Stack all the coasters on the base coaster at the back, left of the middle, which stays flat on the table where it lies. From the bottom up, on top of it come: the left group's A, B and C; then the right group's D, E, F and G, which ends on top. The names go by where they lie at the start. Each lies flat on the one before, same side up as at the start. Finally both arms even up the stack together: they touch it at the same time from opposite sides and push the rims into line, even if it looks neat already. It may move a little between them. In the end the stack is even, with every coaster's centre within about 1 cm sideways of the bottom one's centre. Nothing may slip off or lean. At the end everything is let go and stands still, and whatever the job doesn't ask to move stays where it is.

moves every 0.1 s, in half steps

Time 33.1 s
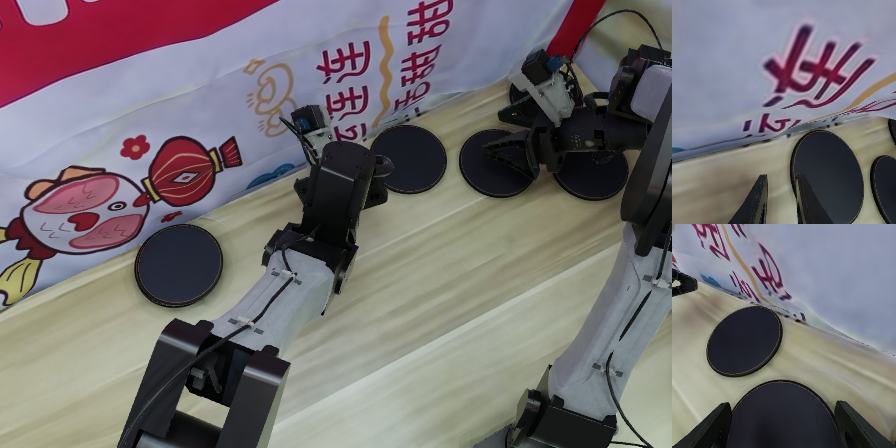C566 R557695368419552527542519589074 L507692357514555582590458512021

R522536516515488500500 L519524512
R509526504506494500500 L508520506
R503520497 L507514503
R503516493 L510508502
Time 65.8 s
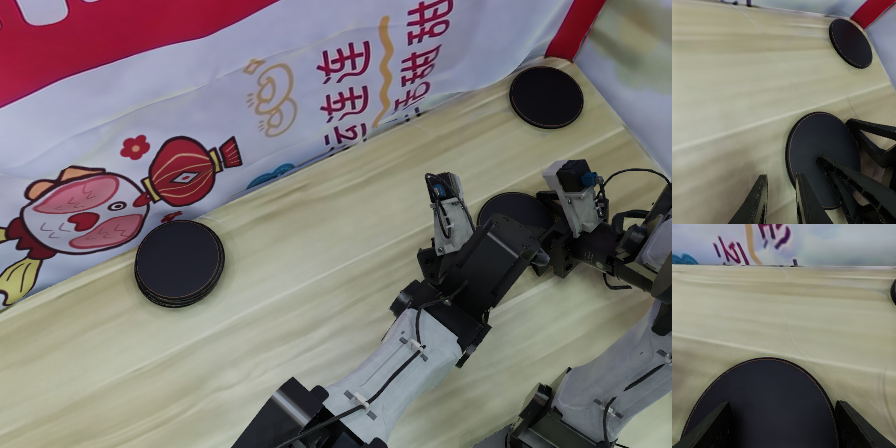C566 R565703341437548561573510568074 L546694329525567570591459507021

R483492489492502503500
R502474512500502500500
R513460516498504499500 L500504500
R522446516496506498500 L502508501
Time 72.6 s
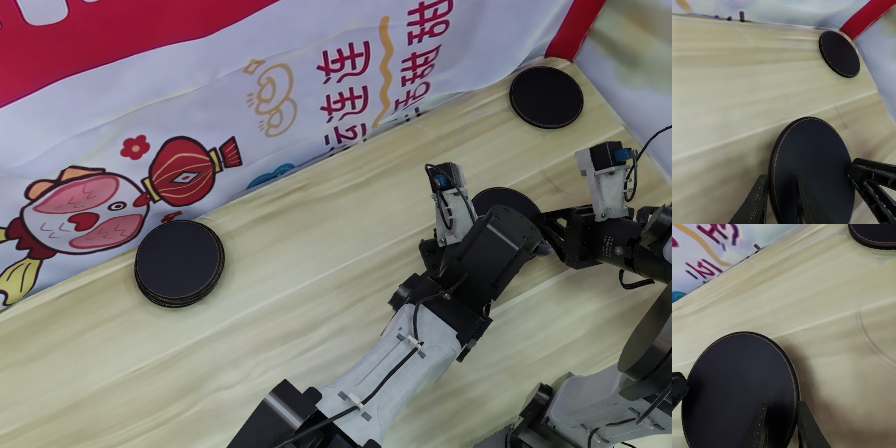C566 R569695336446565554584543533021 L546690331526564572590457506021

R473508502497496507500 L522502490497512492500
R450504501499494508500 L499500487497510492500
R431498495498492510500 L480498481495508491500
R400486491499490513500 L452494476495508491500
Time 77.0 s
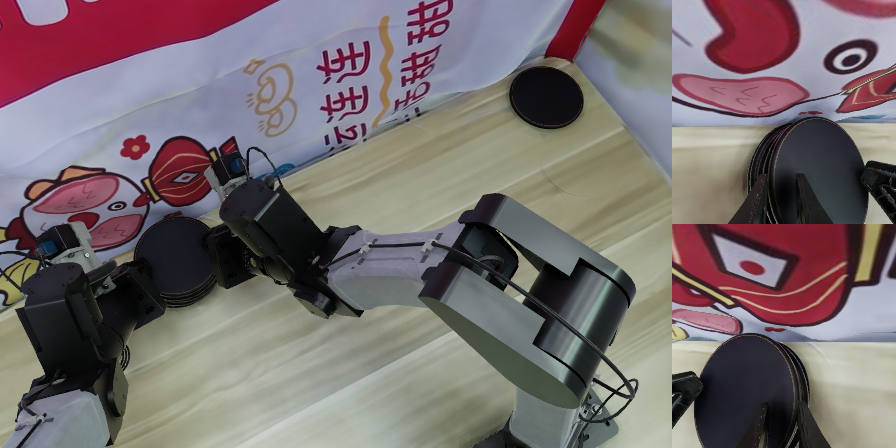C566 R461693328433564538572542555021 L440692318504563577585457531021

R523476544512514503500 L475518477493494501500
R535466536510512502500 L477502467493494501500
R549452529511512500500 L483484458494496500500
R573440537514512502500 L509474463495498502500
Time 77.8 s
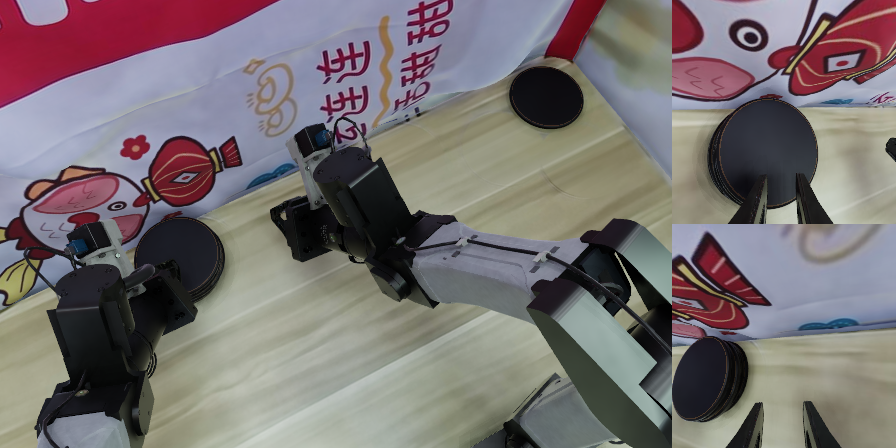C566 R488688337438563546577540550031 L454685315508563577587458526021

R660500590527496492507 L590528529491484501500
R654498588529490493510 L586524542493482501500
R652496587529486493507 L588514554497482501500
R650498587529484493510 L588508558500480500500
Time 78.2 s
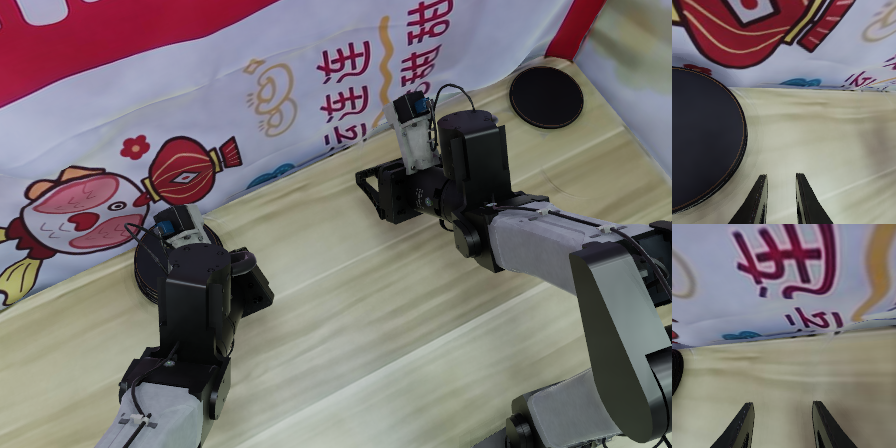C566 R516690351440560552579535550044 L475687320510565576587458525021

R650506588527484492507 L588512558497480501500
R648500598531484493510 L588516558497482501500
R648492607533484494507 L588518560497482501500
R652492609534486492510 L586522560497482503500
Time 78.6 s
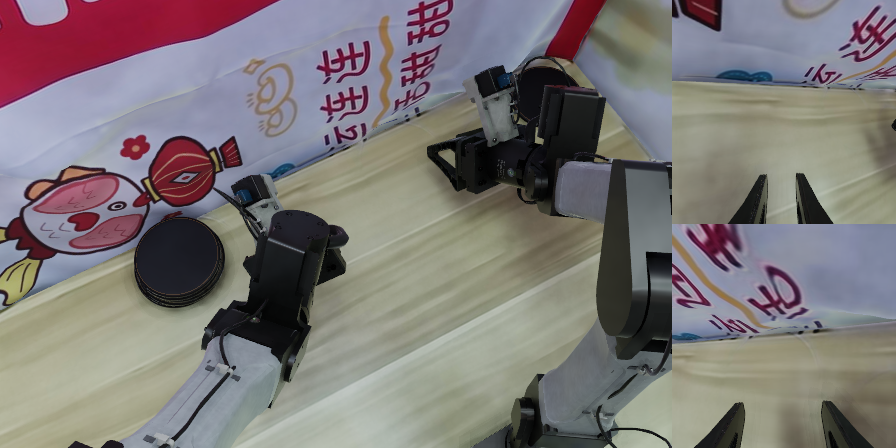C566 R542693364438557554578533553057 L495688330511565575587457525021

R657492613536488491507 L586522560497482503500
R657494611537490489509 L584522559497482503500
R658498609535492489506 L579522559497484503500
R643502599531494487507 L568524556498484504500
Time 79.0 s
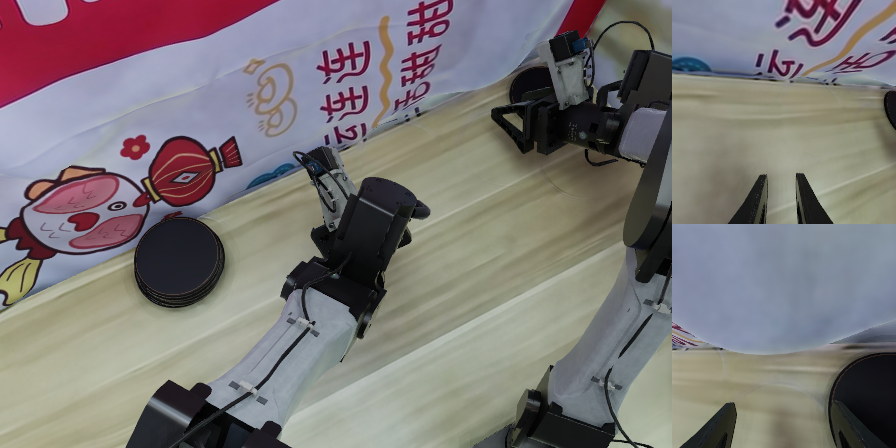C566 R566694381437551559577527558068 L514688338510566575587457526021

R630502589529494488505 L557526550498484504500
R604512574524496488505 L540532540498486506500
R589520567522498490500 L529534534498486506500
R562528548515500491500 L510538524498486506500
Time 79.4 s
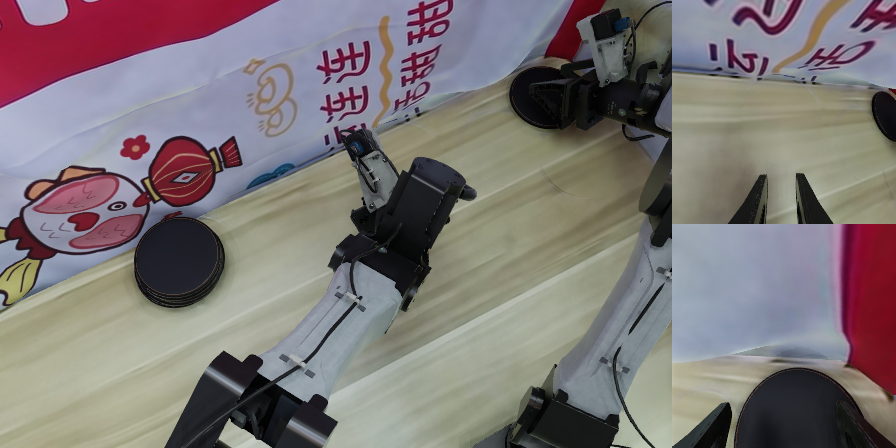C566 R579696392437546563576520562074 L524690344510566575586457527021

R544532534510500491500 L498538516498488506500
R534522523508502492500 L487536510498488506500
R532512518508502492500 L485530509498488506500
R532506518508504492500 L485526509500490506500
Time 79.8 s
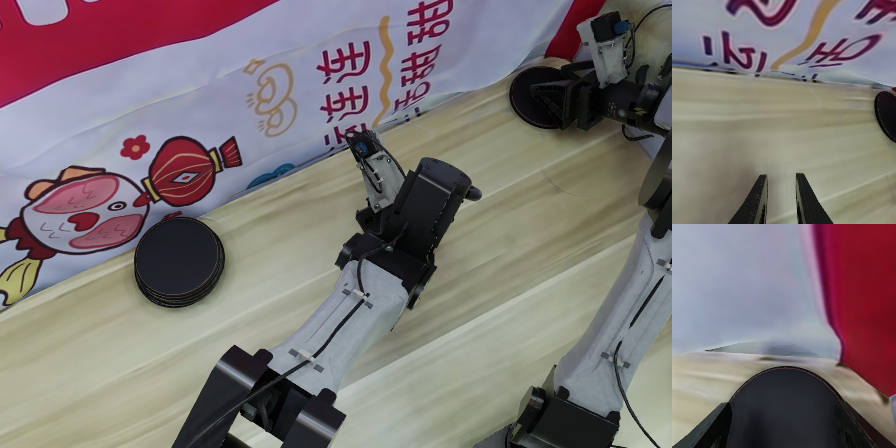C566 R580699394436545562575520563074 L524691345509566575586457528021

R532504518508504492500 L485524509500490506500
R532506516506504492500 L485524509500490506500
R532506516506504492500 L485526509500490506500
R528506512506504492500 L489522506498492506500
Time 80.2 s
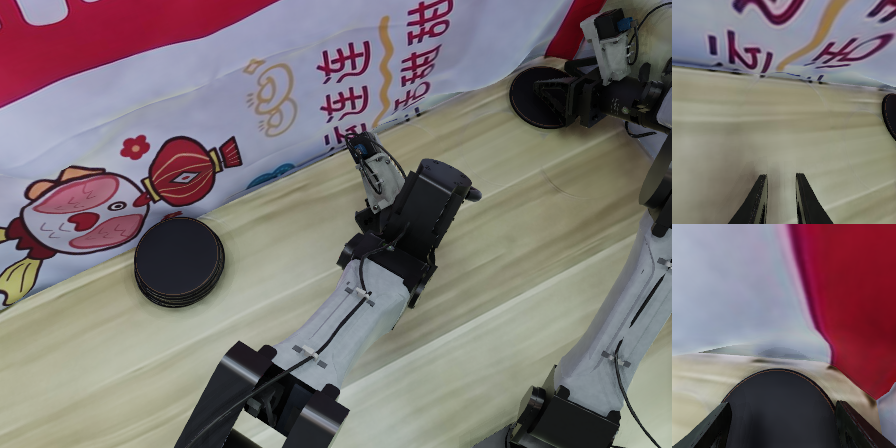C566 R582699395437545563576518563074 L524694345506566575586458530021

R519508506502504494500 L491512505498494504500
R511506505 L494500504
R506504502
R504502502
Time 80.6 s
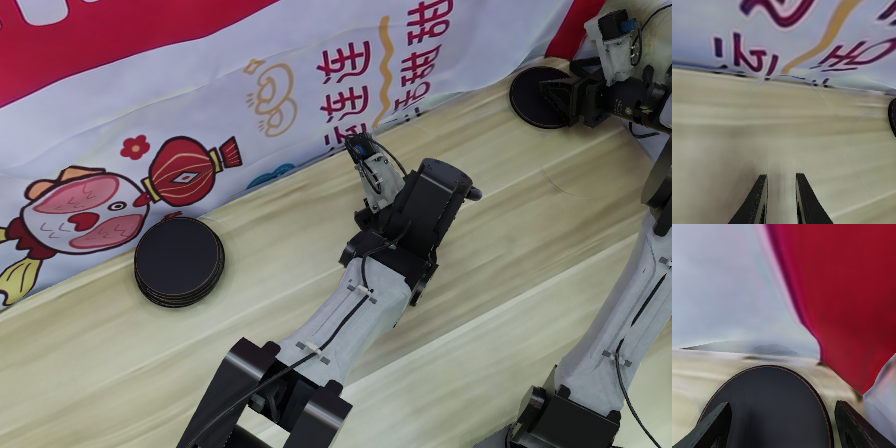C566 R584700396438545564577516562074 L523694346504566575586459532021

hold
hold
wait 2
R506510500
R513520501
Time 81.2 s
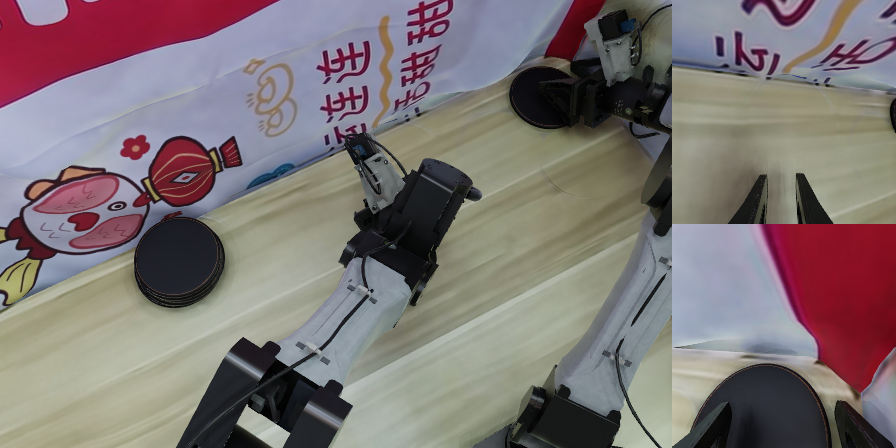C566 R584700396439546564577516562074 L523694346504567575586459532021

R510534496497500501500
R503542488493500501500
R497546486490502502500
R496554483488504504500
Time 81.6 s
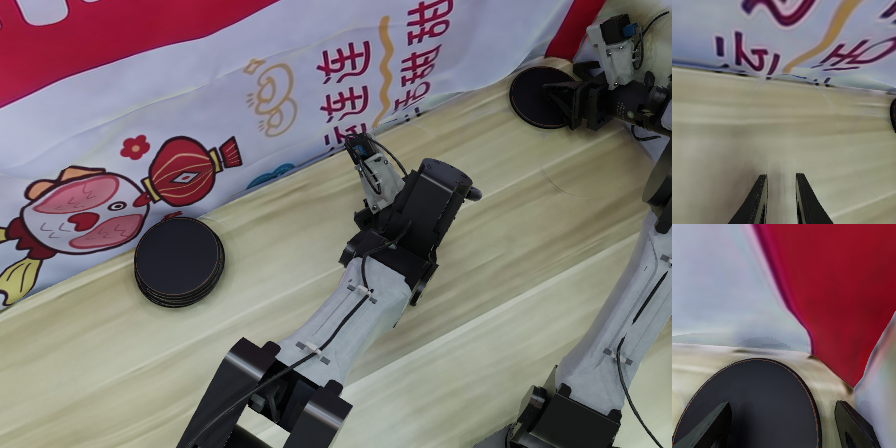C566 R586702396439545565577514563074 L523694346504567575586459532021

R491532481488504502500
R484510476489504500500
R470512468489504500500
R459514463487502501500
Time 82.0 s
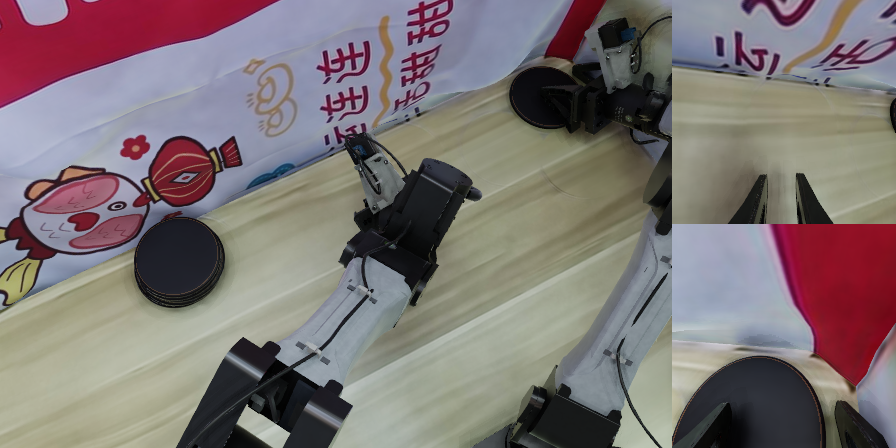C566 R585702395440545566577512563074 L523694346504567575586459532021

R448514459486502503500
R437514454486502503500
R423514446485502505500
R414514442484500506500
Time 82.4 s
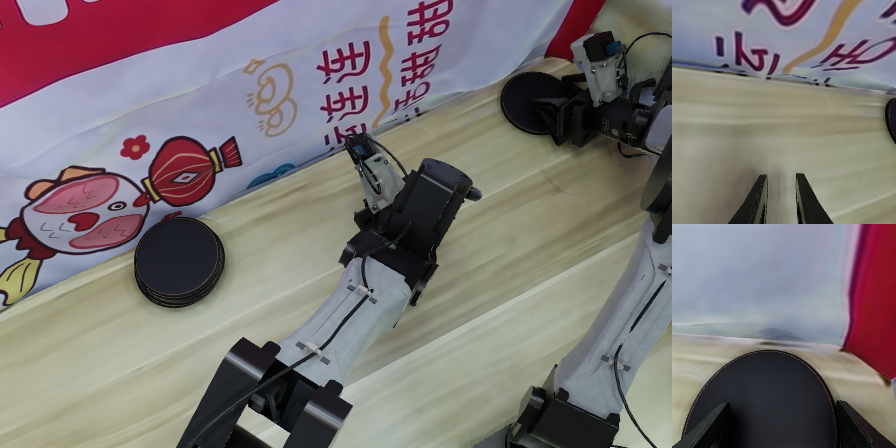C566 R579702390441545567577509563074 L523694346504567575586459532021

R407514437484502508500
R404514434484502508500
R404514430483502510500
R404514430481502509500
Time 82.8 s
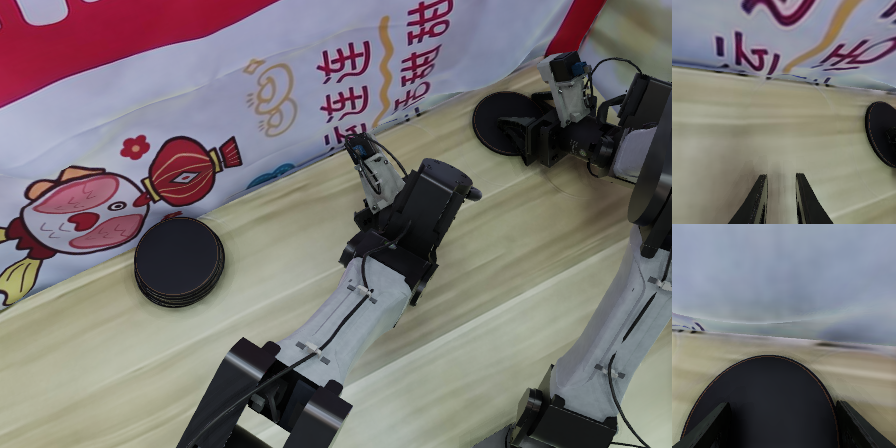C566 R567702382440545566577509563074 L523694346504567575586459532021

R406514428482504508500
R407514427482504508500
R411514428484504508500
R413514427484504508500
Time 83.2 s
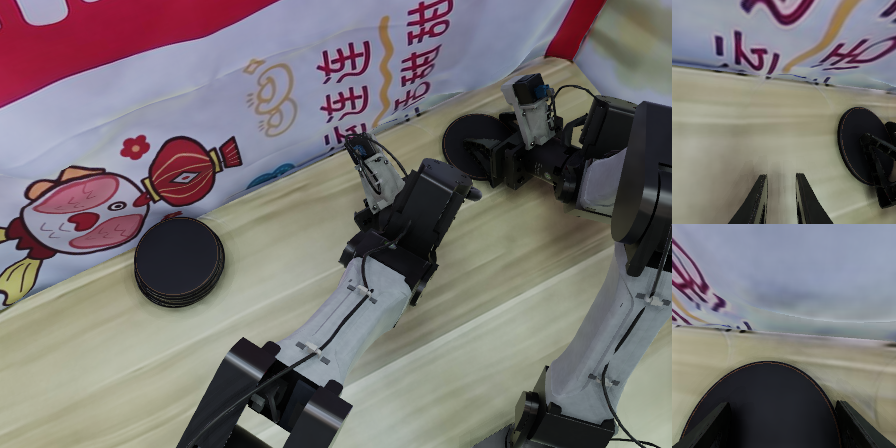C566 R554702373440545566576509564074 L523694346504567575586459532021

R417514429482504508500
R419514429482504508500
R430512438482504506500
R441512443482506506500
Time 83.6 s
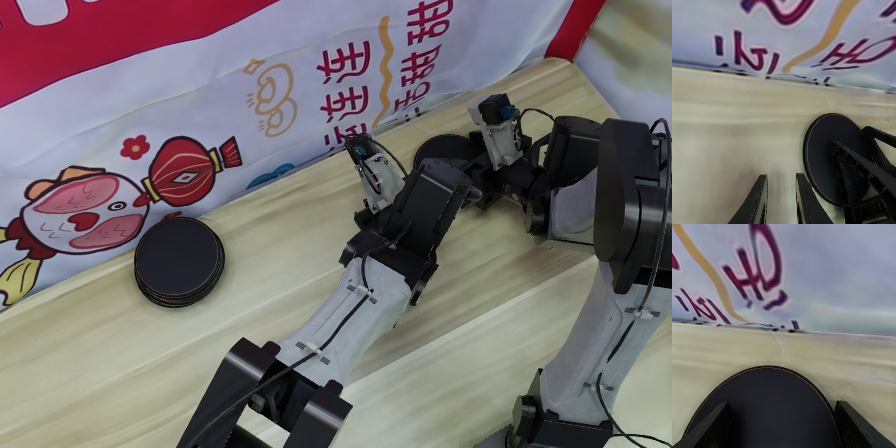C566 R543702366439545565576510564074 L523694346504567574586459532021

R456514454484506506500
R465514459485504505500
R486490488493504506500
R499468513500504504500
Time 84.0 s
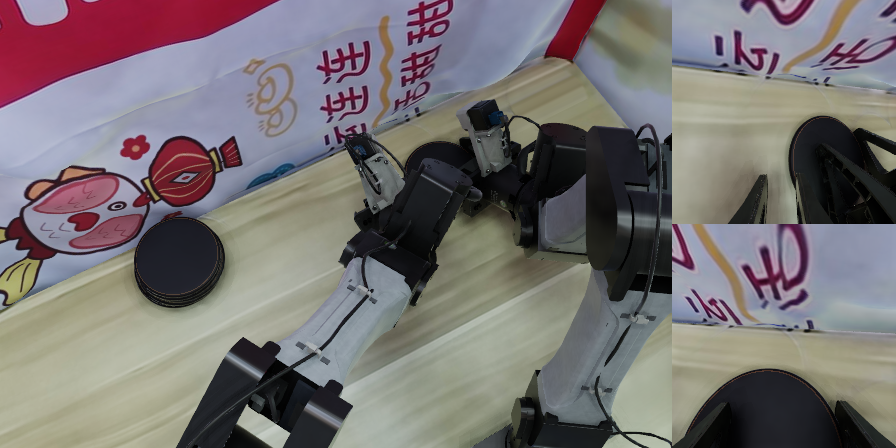C566 R540702364440546566577511563074 L523694346504567574586459532021

R507454514498502504500 L503506499
R512440514498500504500 L506510500498502499500
R524434506487498505480 L506508500
R535438499474496506480 L507502503
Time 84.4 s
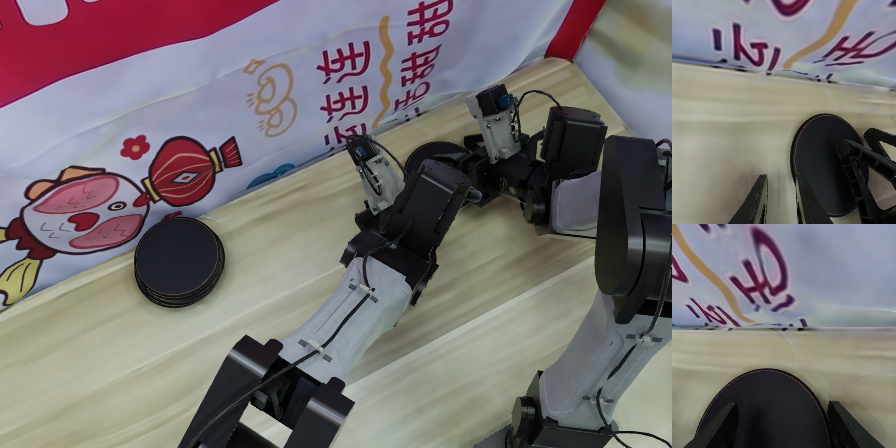C566 R543699364440554559578523559060 L523696346504567574586460532021

R542450494467490506471 L509496504
R539456495469486507480 L510494506
R530474495476486505478 L510504506503500499500
R519496495482486506487 L511514505
